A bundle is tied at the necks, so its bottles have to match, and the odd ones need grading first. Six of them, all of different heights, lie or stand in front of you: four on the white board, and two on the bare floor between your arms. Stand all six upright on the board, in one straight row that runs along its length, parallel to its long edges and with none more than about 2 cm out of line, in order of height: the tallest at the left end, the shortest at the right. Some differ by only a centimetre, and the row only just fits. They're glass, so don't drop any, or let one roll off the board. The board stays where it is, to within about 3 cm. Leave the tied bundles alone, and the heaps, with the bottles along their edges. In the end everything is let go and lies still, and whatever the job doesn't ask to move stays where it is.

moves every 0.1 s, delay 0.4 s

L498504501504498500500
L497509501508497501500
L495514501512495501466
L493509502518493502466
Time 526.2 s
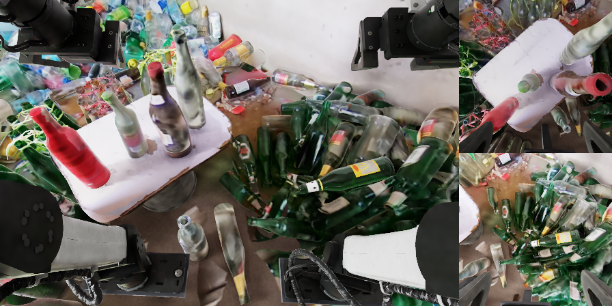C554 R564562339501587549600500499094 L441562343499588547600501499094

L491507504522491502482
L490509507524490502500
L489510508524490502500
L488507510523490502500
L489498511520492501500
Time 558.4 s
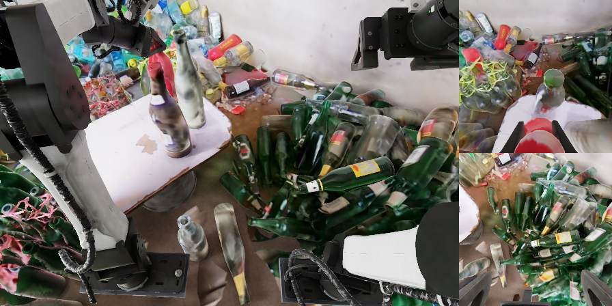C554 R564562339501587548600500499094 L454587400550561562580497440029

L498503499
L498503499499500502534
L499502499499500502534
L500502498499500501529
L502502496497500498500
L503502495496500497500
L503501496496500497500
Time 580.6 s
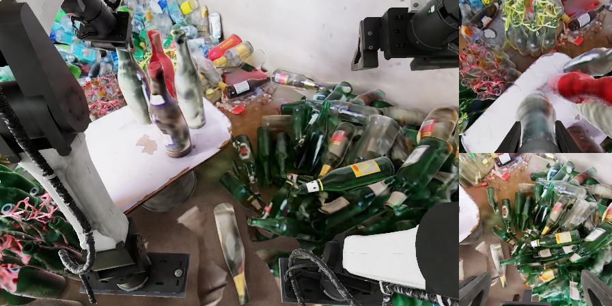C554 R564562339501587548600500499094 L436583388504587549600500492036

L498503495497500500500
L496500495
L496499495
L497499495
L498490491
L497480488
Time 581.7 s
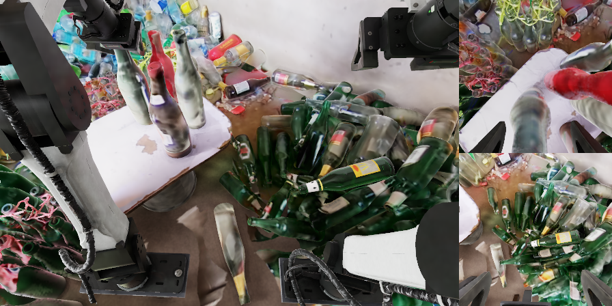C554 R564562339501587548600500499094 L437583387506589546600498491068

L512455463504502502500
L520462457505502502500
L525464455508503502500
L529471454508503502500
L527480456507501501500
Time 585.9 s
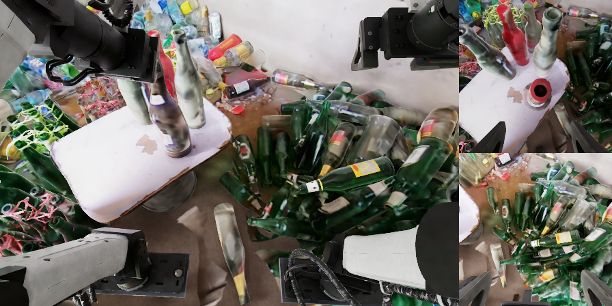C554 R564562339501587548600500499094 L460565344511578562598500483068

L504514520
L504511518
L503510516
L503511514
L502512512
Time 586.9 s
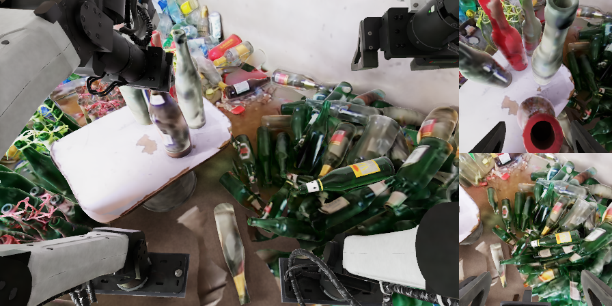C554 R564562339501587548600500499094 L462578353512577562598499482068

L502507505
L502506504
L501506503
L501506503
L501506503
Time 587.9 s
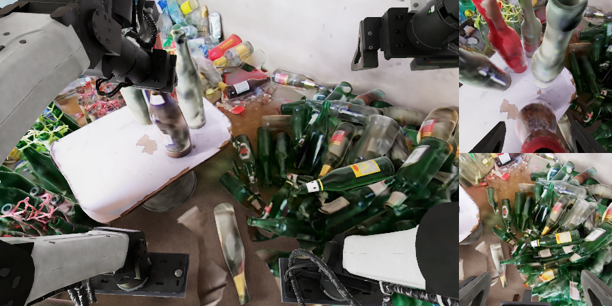C554 R564562339501587548600500499094 L463581356512578562598499482068

L500499500500500501460
L500499500500500501460
L500499500500500500460
L500499500500500500465
L500499500500500500465
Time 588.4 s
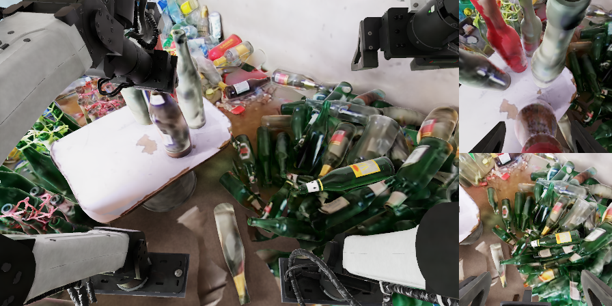C554 R564562339501587548600500499094 L463581356511578561598499483059

L500499500500500500465
L500484504504500499490
L501468508508500499490
L493455503507500500490
L485442497505499502490
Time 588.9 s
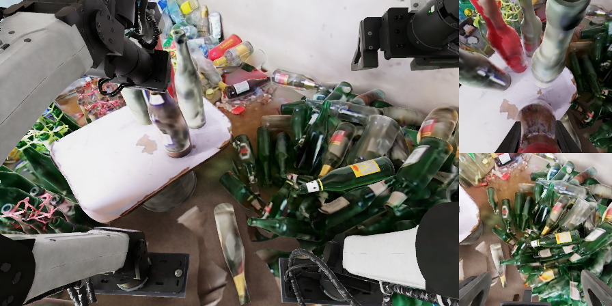C554 R564562339501587548600500499094 L463581356511578561598500483035

L475447487504499503490
L467463478501500504490
L465483469496501505490
L479488472497504504490
L480471484505507502490
L475454498514508501490
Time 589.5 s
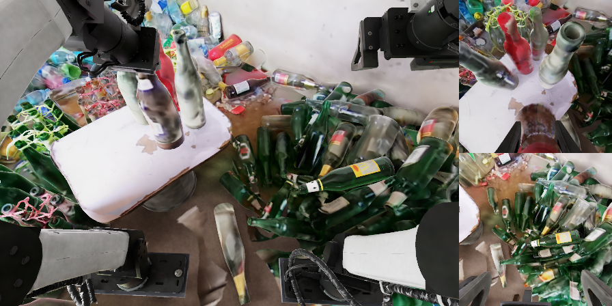C554 R564562339501587548600500499094 L457571356507578562599501487035

L466453509517508499490
L464462516516509500490
L472476520512511499490
L478487521509512498490
L484487519510511498490
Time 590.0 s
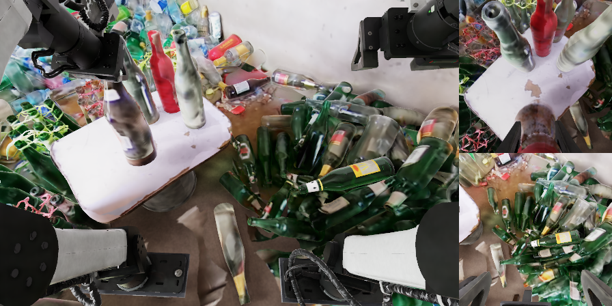C554 R564562339501587548600500499094 L442570349502583555600504491035

L488483516511510498490
L492479515512509499490
L495478515513509499490
L497479514512508500490
L497479513512507500490
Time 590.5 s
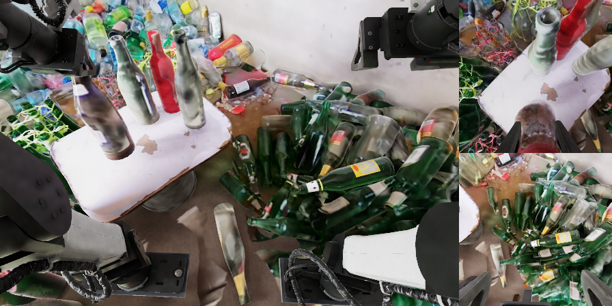C554 R564562339501587548600500499094 L427572353505584555600501490035

L497480513511506500490
L497480513511506499490
L497480513511506499490
L497480512511506499490
L499477512511506500490
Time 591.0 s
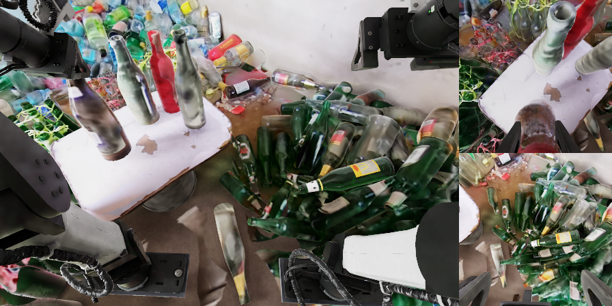C554 R564562339501587548600500499094 L423575354508584554599499488035

L502475512512506500490
L504473511512505500490
L504474510512505500490
L504474510512505500490
L504474510512505500490
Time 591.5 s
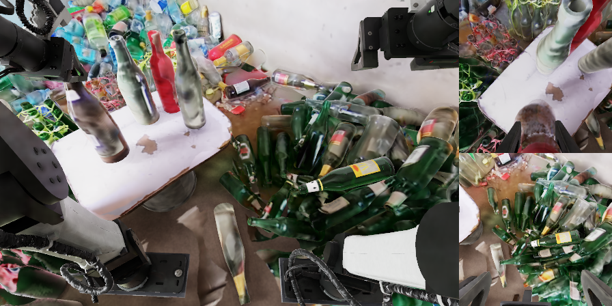C554 R564562339501587548600500499094 L421577355509584553599497487035

L504476509511504500490
L504482507508504500490
L504488503505503500490
L503493500503501500490
L502496499
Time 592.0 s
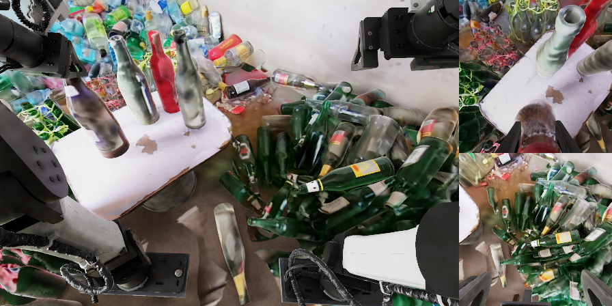C554 R564562339501587548600500499094 L421574356510582557599498485035

L501498498
L500498498
L500499498
hold
L500502499
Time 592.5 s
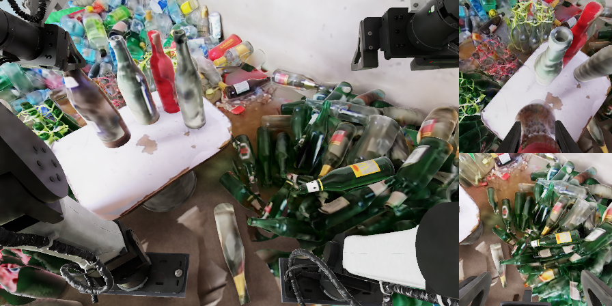C554 R564562339501587548600500499094 L421571358513579561598498482035

L500503499
L500503499
L500504499
L500503499
L499504508
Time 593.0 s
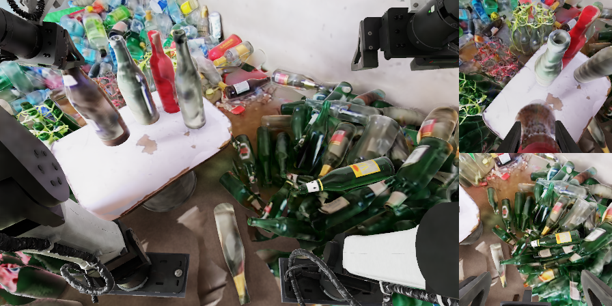C554 R564562339501587548600500499094 L422570358512578562598499482035

L498504516
L496507526498500500490
L494509535
L493514538497500501490
L492514534498499502490
L492513527498498502490
L492508520499498502490
L493508517499498502490
L494509515499498502490
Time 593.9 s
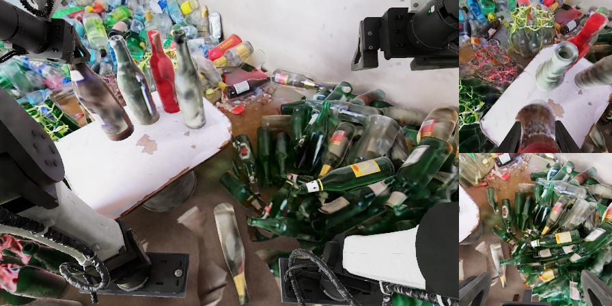C554 R564562339501587548600500499094 L421573365514578561598497481035

L495512515
L495513513
L496517511497499501490
L496521509496499501490
L496522508496499501490
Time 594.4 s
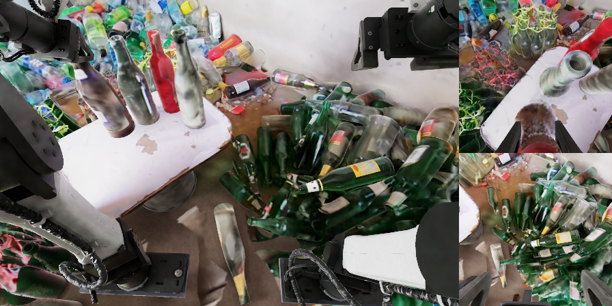C554 R564562339501587548600500499094 L420575369513578561598498482035

L497523507495499500490
L497522507495499500490
L498519507496499501490
L498519507496499501490
L498517506495499500490
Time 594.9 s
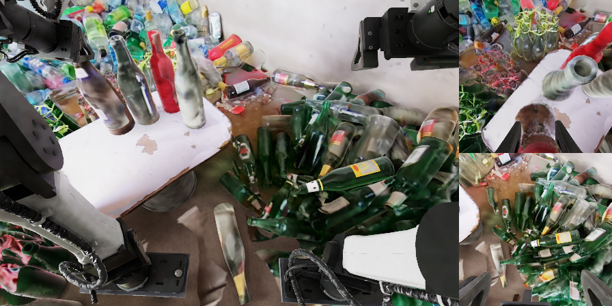C554 R564562339501587548600500499094 L420575371512577563598499482035

L498515505496499500490
L497515505496499500490
L498515505496499500490
L498514505496499500490
L499511503497499500490
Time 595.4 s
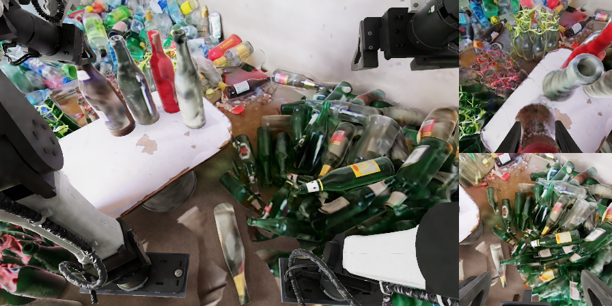C554 R564562339501587548600500499094 L420577371512577563598499482035

L499505501
hold
hold
hold
hold
L500499500500500500534
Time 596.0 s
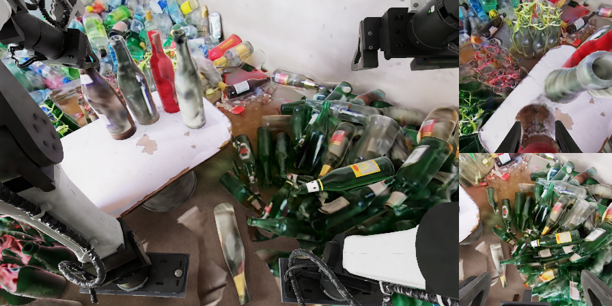C554 R564562339501587548600500499094 L419581373511579560599499483035

L500499500500500500534
L500499499500500500530
L502502496
L503503495497500499500
L503503495497500499500
L503503495497500499500
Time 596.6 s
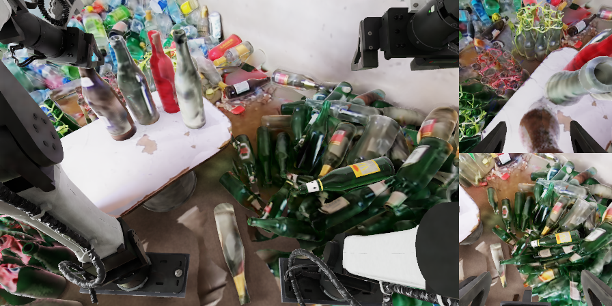C554 R564562339501587548600500499094 L419580374510578562599500483066

L501495489497500499500
L499488483497500499500
L497478478
L497471475
L497466470
L500463467500503500500
L511466470501508502500
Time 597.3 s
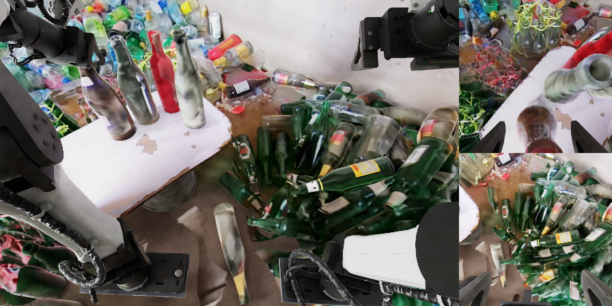C554 R564562339501587548600500499094 L419579373511579560599499483068

L522472473502513503500
L534482478502518505525
L540487484503521506525
L546495489503525507514
L549502491503526507500
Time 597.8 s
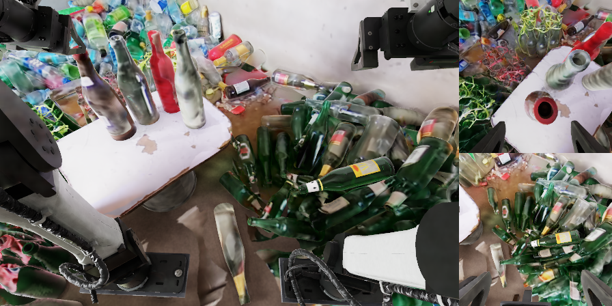C554 R564562339501587548600500499094 L417567365509579561599501483068

L548515490500527506500
L546522490499526506500
L532518493500520505500
L529520493500519505500
L529521493500520505500
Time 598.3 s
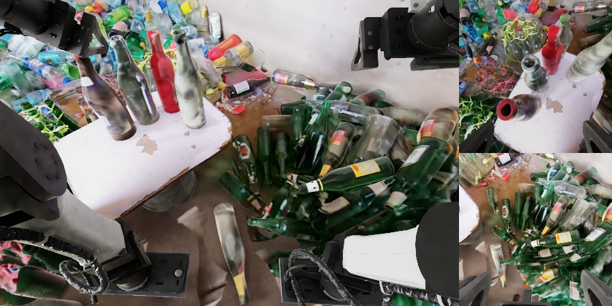C554 R564562339501587548600500499094 L432562361518577561591511460093

L527520494500518504500
L528523494499519504500
L527526493499519504500
L525526493499518504500
L526528491498518504500
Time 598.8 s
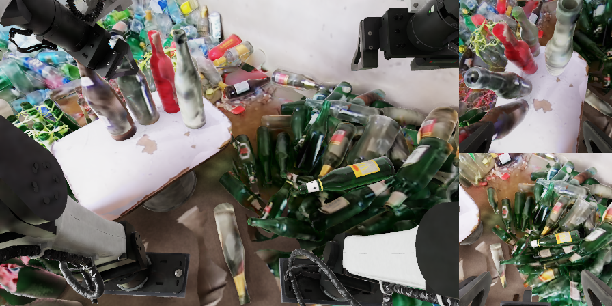C554 R564562339501587548600500499094 L446570358528581552577513438093

L525529490498519505500
L523528490498518505500
L522531489498518505500
L521534488498519506500
L518533489498517505500
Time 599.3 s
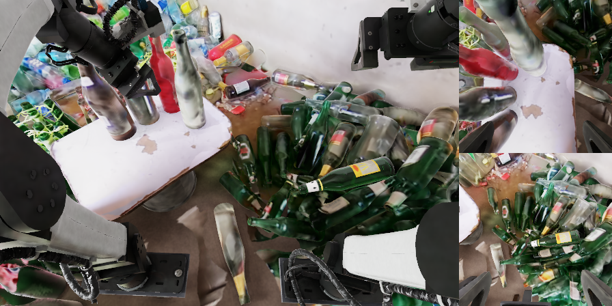C554 R564562339501587548600500499094 L457580356536584540562511422093

L518534488498518506500
L519536488498519507500
L516534489497517506500
L517537487497518506500
L516541487497519507500
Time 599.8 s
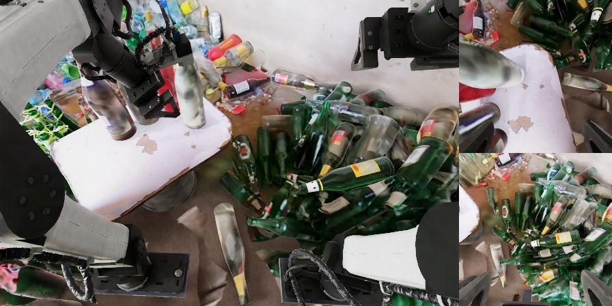C554 R564562339501587548600500499094 L467590351540587528543510410093

L514539486497517507500
L515540485497519507500
L515541485498520507500
L513537486498517506500
L513540483498519506500
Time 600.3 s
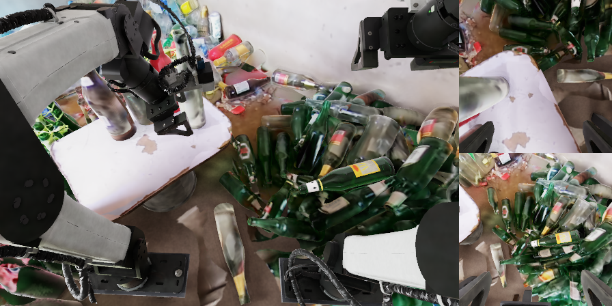C554 R564562339501587548600500499094 L475598347541589519524510403093

L513541481499520507500
L510536483499517506500
L510539481499519507500
L510539480500520507500
L507536481499517506500
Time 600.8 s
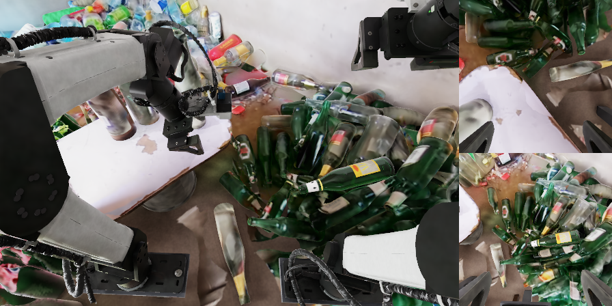C554 R564562339501587548600500499094 L484610342539591509499510400093

L507538478499519506500
L507539477500520507500
L504535479499517506500
L505537475499519507500
L503538475501521507500
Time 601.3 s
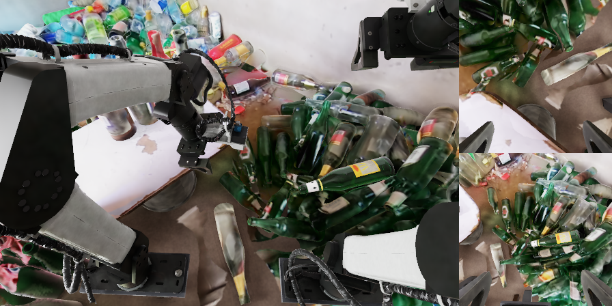C554 R564562339501587548600500499094 L491621335536593501476510403093

L500533478500517506500
L500536474500519507500
L500537473501521507500
L498533477500517506500
L498534473500519507500
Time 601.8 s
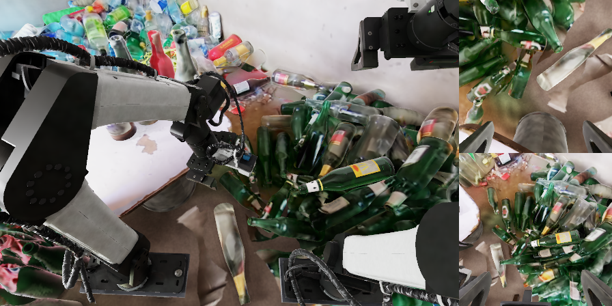C554 R564562339501587548600500499094 L496631329532595496455511412093

L497535472502520506500
L497540466503524507500
L496542461502527507500
L496541464504527507500
L495539466505526506500
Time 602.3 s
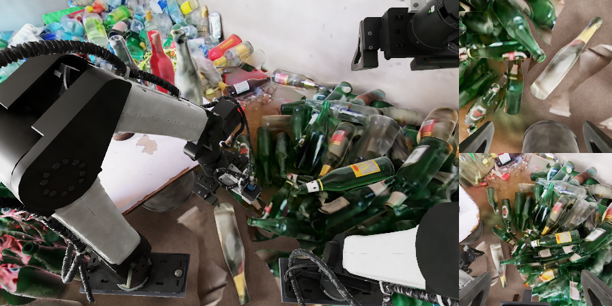C554 R564562339501587548600500499094 L500640321527596492436512424093

L494539466506526505500
L493539467507526505500
L490540468509524505500
L489541470511522505500
L488531481510515504500
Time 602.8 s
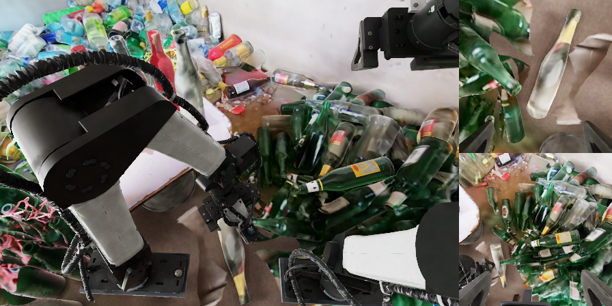C554 R564562339501587548600500499094 L503653307520597489415512449093

L488531493513507504500
L488530501516501504500
L484527502514498505500
L484525503512495505500
L487521509511493503500
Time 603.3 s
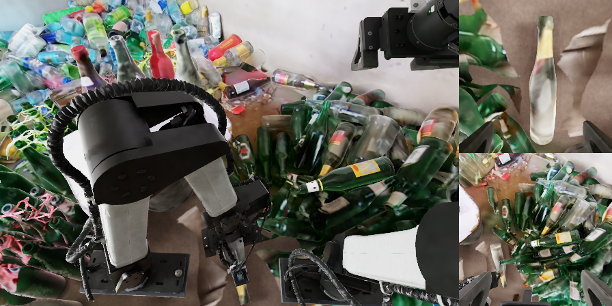C554 R564562339501587548600500499094 L503665294514599492404512475093

L486521508510493503500
L485515505507495504500
L484513503505496504500
L485512503503497504500
L483514501502498505500
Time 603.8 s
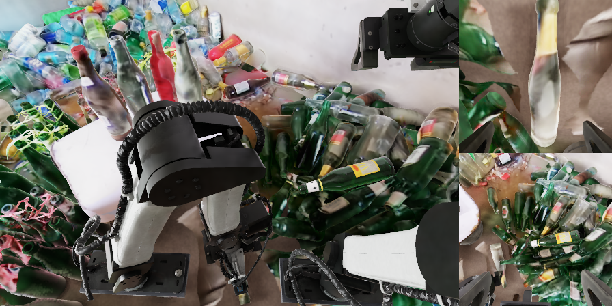C554 R564562339501587548600500499094 L504674295514599507404515477093

L483514500501499506500
L484514501501499505500
L486514502502499505500
L488511502502499505500
L489507502502499504500
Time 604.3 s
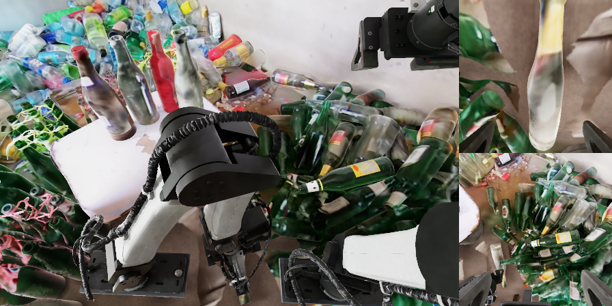C554 R564562339501587548600500499094 L503678295514598511405517475093

L488505502502499504500
L486505501501499505500
L485505500501499505500
L485505500501499506500
L486505499501499505500
